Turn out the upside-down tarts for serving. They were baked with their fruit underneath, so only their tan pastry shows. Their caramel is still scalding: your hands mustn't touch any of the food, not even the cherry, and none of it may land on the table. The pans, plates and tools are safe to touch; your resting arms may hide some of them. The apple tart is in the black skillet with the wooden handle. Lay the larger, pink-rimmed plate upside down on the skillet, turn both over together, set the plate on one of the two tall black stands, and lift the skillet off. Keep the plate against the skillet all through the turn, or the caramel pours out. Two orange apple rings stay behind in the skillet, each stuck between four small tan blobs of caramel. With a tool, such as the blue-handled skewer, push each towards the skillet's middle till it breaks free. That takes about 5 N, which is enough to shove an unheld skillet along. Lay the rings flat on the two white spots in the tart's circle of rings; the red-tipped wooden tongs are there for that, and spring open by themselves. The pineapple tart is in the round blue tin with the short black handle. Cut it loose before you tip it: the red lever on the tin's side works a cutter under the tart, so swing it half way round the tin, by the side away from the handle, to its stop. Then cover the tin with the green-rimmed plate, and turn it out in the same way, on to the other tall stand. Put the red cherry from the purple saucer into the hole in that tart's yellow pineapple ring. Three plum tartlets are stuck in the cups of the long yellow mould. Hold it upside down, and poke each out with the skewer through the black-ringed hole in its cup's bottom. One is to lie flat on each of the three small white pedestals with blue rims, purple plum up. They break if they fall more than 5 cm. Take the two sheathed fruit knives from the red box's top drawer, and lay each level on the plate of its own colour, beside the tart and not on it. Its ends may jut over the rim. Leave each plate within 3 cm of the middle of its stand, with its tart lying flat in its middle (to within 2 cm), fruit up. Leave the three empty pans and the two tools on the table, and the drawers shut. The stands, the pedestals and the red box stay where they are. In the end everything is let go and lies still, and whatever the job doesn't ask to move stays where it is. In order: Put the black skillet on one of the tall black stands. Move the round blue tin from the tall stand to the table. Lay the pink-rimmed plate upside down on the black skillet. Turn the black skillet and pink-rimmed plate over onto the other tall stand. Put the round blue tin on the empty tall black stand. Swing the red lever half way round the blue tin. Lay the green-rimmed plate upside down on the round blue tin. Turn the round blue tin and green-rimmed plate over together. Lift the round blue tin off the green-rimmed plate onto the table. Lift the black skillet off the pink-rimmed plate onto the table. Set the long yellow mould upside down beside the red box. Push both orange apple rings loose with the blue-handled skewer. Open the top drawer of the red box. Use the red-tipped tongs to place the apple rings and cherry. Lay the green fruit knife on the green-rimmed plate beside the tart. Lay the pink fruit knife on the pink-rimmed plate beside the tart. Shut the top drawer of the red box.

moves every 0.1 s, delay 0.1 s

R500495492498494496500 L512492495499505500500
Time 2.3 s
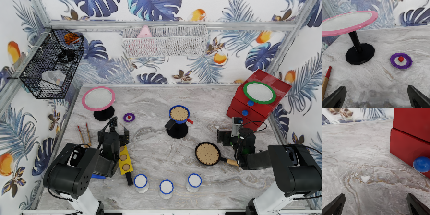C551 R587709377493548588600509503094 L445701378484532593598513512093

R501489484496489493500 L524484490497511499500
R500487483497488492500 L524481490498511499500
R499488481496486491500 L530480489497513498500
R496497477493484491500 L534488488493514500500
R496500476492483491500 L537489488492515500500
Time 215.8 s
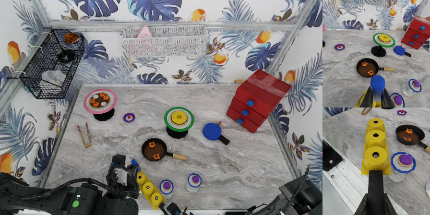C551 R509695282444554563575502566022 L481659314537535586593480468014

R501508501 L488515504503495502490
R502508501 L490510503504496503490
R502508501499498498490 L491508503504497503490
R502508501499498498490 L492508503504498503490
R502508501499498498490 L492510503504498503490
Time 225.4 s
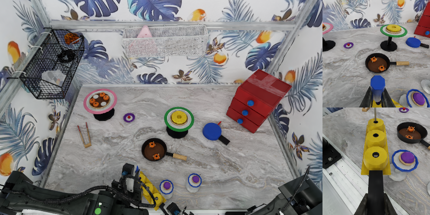C551 R510697282443555561574502567022 L481673314527535590596500472014

L504505499500500505490
L505507499500500506490
L504506499500501506490
R499497500 L504506498500501506490
R499497501 L504507498500501507490
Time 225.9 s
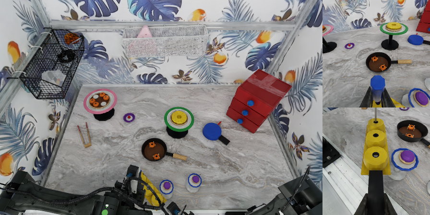C551 R510698282444557561574502567022 L483674314525535590596505472014

R499497501 L504508498500501508490
R498498500 L504507499500500507490
R499498500 L503504499499500505490
R499498500 L502502499499500503490
R499498500
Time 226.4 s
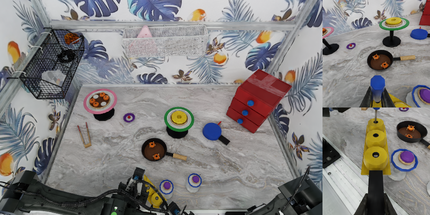C551 R510698282444556561574501567022 L484678314521536591595515472014

L501498499
L501498499
L501498499
L501498499
L501499499
L501498499
L501498499
L501498499
L502499499
L502499499
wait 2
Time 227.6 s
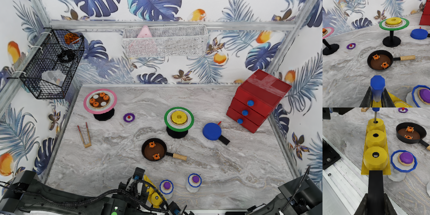C551 R510697283444555562575502567022 L484677314521536591595515472014

hold
hold
hold
hold
hold
hold
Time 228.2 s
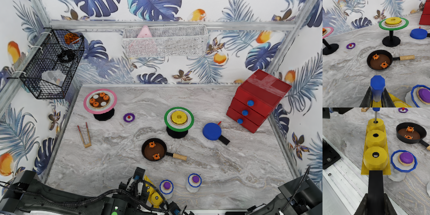C551 R510697282444555562575502567022 L484677314521537591595515472014

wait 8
L497496500499500496490
L494492501499500492490
L491487501498500488490
L489484502498500485490
R501495500 L491475502499500488490
R501489500 L493466501500500492490
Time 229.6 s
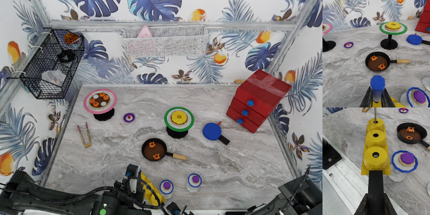C551 R510697282443555561574502567022 L482673314527536589596501471014

R501487500 L496466501500500496490
R502482502499501500490 L502465500501503499490
R505481503500502500490 L507466500502505502490
R506480505 L512462499503508503490
R506486504 L510471499503506504490
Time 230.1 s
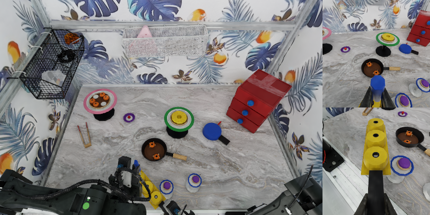C551 R509691282444555562575502567022 L483658313533535588594491468014

R516487513500507499490 L517476500504510504490
R526487522500512499490 L525478502504514505490
R530486525500514499490 L529477502504516503490
R535487530500518500490 L532477503504519501490
R538491532501520499490 L533478505505521500490
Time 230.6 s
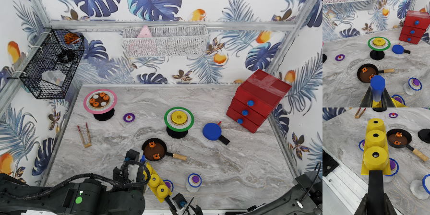C551 R515685286449556565580503560022 L489650314541536584590498457014

R537494531501519498490 L530480506505521499490
R540495531502520498490 L530489508505523499490
R541494532502521499490 L530497510506526500490
R537494528502519500490 L527501508506524500490
R539494529502520499490 L526505511507527499490
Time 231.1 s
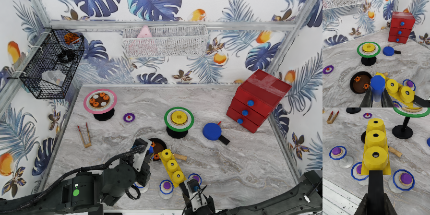C551 R529683298469558575593502537022 L495648321556536575580501440014

R540494530502521499490 L525509514507530497490
R536495526502519498490 L520508513507526496490
R535496523503518498490 L520509511508528496490
R533497522503517498490 L521509509509529495490
R535497523503518498490 L516516517510528495490
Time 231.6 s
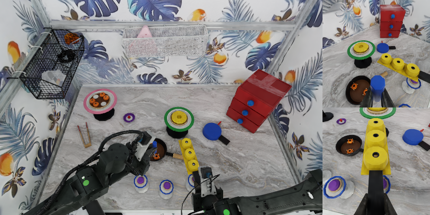C551 R538683305485559579599504516022 L498656329568537563567502426014

R528497518503513498490 L514508509510522495490
R528497516503512497490 L514505507511523494490
R530499518503513496490 L511504509512522494490
R535500521502516495490 L504511519513521494490
R529501516502512495490 L504508512511517495490
